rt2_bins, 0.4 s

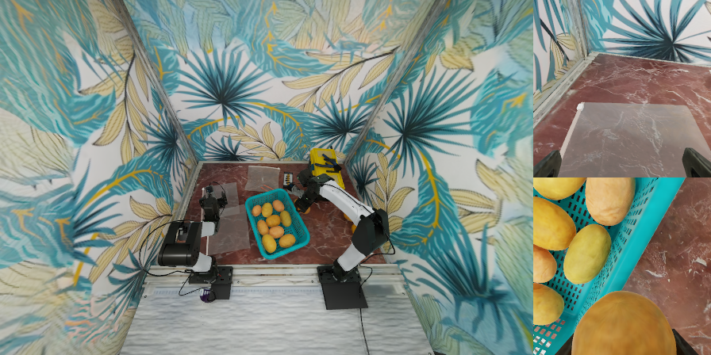R 295 -142 151, 7 14 -99, 74 -67 -5, 61. L 385 347 119, 92 25 -30, 26 -96 -1, 93. Camera -107 58 905, 62 -2 -78, -1 -100 2

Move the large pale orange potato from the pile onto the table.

0 122 86 113 129 128 144 200 128 128 128 128 128 128 0
